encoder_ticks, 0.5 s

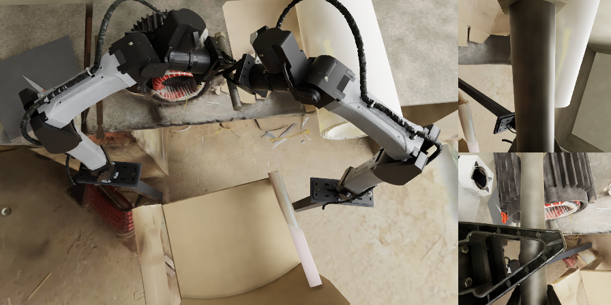R joints 62 93 106 -51 -2 69, 204 1 342, 33 71 -62, 5 -67 -74, 20. L joints -56 95 104 -47 7 -87, 245 4 326, 34 -72 -61, 29 -53 79, 20. Camera -159 -24 947, 27 2 -96, 8 -100 0
2755,3108,3258,1463,2021,2836,20,1415,3127,3227,1518,2129,1060,20

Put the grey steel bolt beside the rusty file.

2754,3119,3266,1485,2009,2835,0,1420,3145,3247,1502,2145,1085,0
